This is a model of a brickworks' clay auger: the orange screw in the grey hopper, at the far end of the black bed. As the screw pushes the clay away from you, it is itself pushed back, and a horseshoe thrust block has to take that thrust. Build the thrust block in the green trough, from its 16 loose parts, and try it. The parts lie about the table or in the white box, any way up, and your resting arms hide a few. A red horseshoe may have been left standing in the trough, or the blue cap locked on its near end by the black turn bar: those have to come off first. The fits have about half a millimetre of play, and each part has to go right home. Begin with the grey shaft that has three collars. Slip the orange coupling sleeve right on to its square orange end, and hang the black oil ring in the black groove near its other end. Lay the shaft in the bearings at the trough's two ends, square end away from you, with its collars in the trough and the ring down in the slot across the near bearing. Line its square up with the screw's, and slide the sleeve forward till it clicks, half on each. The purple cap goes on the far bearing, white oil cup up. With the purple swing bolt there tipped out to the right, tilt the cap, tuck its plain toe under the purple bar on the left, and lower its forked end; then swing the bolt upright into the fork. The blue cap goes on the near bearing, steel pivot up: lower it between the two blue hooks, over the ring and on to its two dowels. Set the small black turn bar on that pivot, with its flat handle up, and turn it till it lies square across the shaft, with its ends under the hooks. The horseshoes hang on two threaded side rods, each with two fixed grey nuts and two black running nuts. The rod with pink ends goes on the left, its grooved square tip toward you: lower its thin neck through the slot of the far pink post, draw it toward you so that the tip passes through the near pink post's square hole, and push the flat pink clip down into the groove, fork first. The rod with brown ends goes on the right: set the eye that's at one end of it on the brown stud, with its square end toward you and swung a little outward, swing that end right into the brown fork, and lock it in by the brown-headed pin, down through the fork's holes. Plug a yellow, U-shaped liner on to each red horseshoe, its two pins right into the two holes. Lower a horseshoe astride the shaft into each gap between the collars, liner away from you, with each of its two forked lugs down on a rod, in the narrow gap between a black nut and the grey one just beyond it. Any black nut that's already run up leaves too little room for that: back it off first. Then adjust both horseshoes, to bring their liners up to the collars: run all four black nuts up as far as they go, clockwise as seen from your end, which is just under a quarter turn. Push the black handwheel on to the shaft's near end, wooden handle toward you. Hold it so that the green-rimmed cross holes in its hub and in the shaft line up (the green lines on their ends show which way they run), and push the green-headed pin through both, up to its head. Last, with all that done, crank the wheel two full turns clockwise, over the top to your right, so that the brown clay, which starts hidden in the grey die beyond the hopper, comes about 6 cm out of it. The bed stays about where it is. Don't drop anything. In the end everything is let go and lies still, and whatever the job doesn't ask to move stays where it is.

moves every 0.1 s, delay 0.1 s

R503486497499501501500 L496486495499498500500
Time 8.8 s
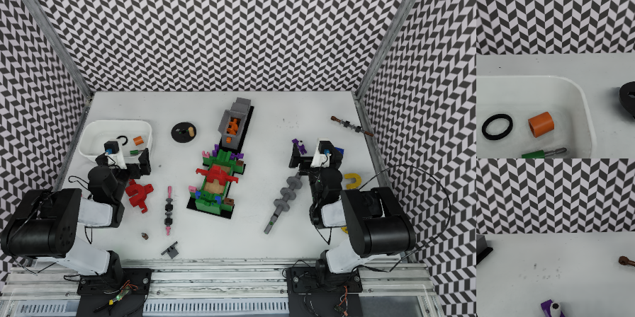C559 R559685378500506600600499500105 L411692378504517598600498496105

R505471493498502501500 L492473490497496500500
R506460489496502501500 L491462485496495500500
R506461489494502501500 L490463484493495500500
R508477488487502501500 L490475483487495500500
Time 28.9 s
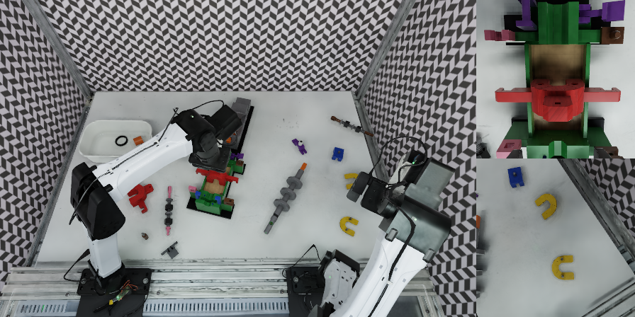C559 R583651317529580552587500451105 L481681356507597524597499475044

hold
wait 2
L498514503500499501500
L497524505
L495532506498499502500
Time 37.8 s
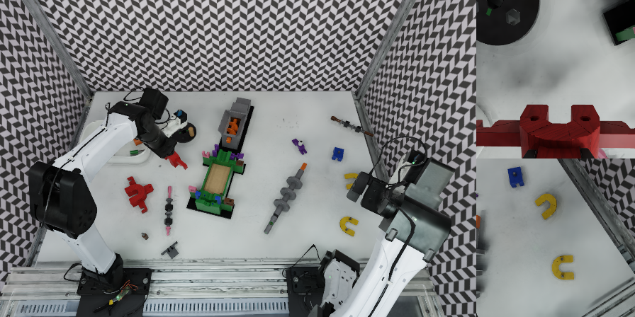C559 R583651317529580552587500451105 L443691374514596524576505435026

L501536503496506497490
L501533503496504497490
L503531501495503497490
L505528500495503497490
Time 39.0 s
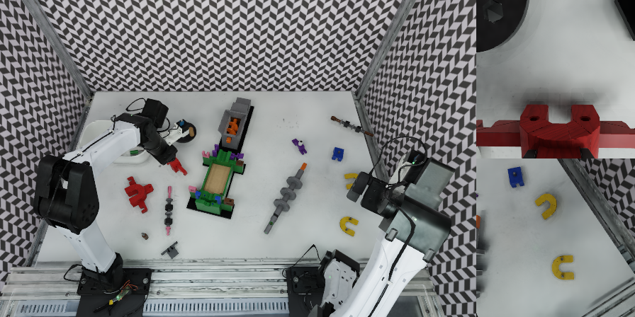C559 R583651317529580552587500451105 L442702376515596524572506431026

L506517495495501497490
L506517495494501497490
L506517495494501497490
L505515495495501498490
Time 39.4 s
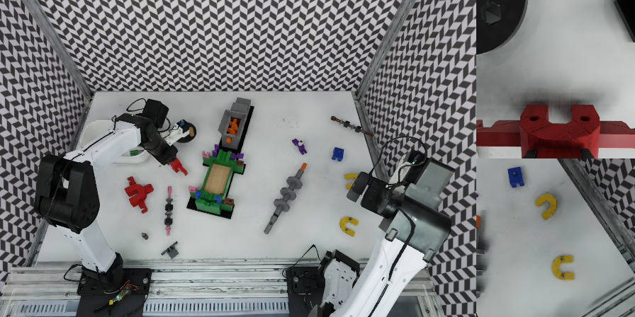C559 R583651317529580552587500451105 L443704376517596521572503431026

L503510496497501498490
L502503498
L502501498
L502501498
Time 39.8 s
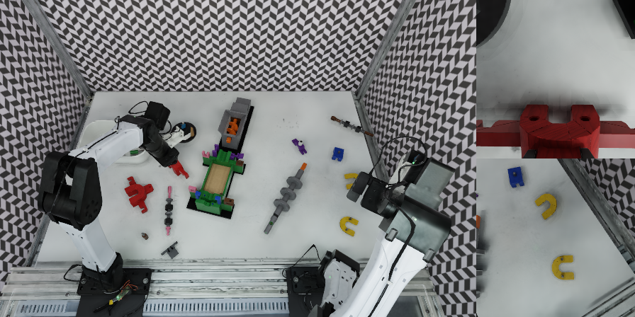C559 R583651317529580552587500451105 L443706375517596520572501430026

L502501498
L502501499
L501501499
L501502499
L501501499499500499514
L501501499499500499510
L501501499499500499508
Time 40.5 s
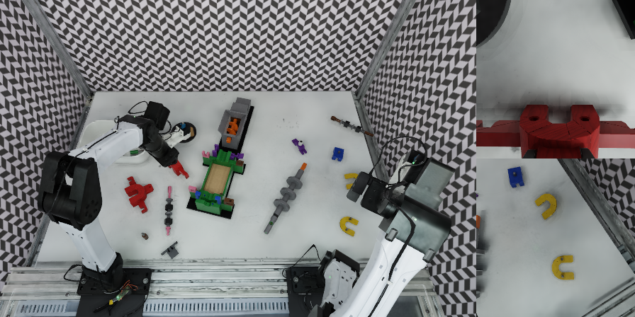C559 R583651317529580552587500451105 L444706375519596519572500430036

hold
hold
L498501500
L498501500
hold
L498500500
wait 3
R494507505499491500460 L498488499501500501511
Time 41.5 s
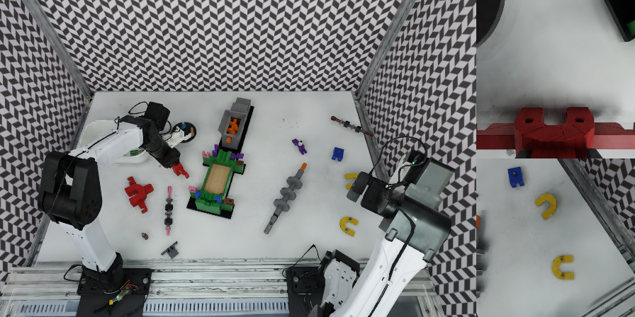C559 R583651317529580552587500451096 L444706375519596519571499430037

R487515510498483500460 L497475499502500501511
R482521514498476500460 L497469499502500500506
R478520518500472500462 L497464500504500500500
R478517520501471499472 L493460500504501499500
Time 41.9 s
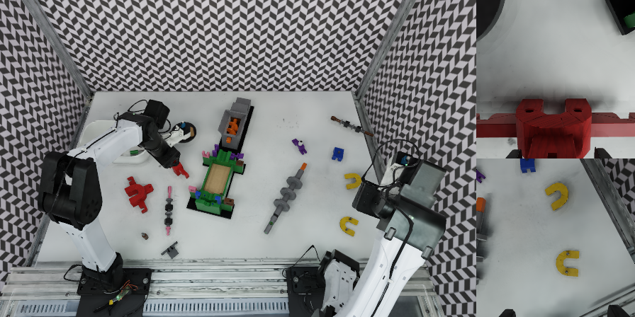C559 R579659320518583553595499469033 L443702374518597517572499430045

R478515522502470499490 L489456501505502498500
R478515522502470499500 L480454507505503497500
R479515521502470499500 L474456510505505496500
R478515521502470500500 L470461513505508494500
